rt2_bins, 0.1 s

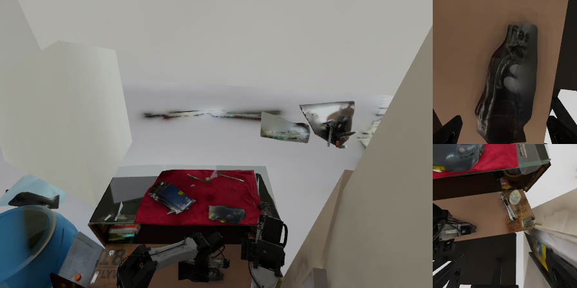R 279 -271 320, 49 1 -87, 3 -100 0, 95. L 295 -50 54, 8 -1 -100, -99 -8 -8, 95. Camera -128 -174 1103, 78 12 -61, 15 -99 0

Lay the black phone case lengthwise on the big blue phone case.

0 128 128 128 128 128 128 0 128 126 126 128 128 127 0
